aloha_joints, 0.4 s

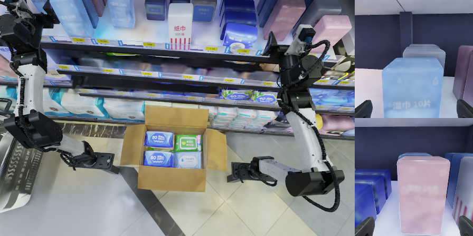R joints 8 67 70 6 6 -1, 397 -366 481, 99 2 14, 2 -100 1, 93. L joints 19 87 87 11 14 -3, 470 517 498, 98 8 18, 8 -100 1, 93. Camera -149 -21 966, 39 1 -92, 7 -100 2
[0.330, 1.515, 1.513, 0.189, 0.245, -0.051, 0.99, 0.136, 1.173, 1.222, 0.096, 0.109, -0.024, 0.99]

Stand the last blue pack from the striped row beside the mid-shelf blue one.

[0.330, 1.515, 1.513, 0.189, 0.245, -0.051, 1.00, 0.120, 1.212, 1.268, 0.116, 0.116, -0.028, 1.00]
